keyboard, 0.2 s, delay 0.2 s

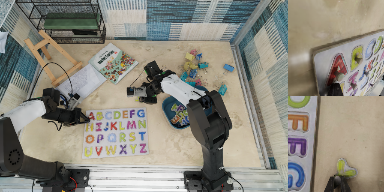R -22 773 313, -51 86 -5, -11 -1 99, 8. L -281 773 207, 64 77 2, 77 -64 5, 0. Camera 791, -1 92 40, 100 1 0

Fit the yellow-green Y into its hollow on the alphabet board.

R> d1 r10 x7 L> a1
